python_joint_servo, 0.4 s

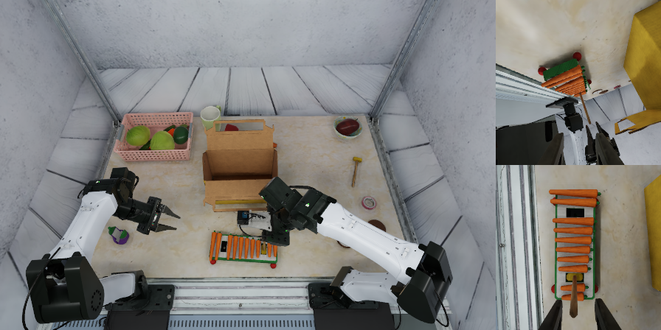R joints 50 70 59 -56 -15 -34, 143 -68 167, 4 44 -90, 100 -7 1, 29. L joints 4 72 51 -73 46 -59, 182 195 160, 0 -72 -70, 91 -29 30, 30. Camera -140 -36 950, 55 1 -83, 0 -100 -2
right.servo_j([0.876, 1.225, 1.024, -0.985, -0.256, -0.588])
right.gripper.move(0.029)
left.servo_j([0.071, 1.250, 0.892, -1.282, 0.800, -1.036])
left.gripper.move(0.030)

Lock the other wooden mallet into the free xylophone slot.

right.servo_j([0.682, 1.166, 1.077, -1.153, -0.257, -0.611])
right.gripper.move(0.036)
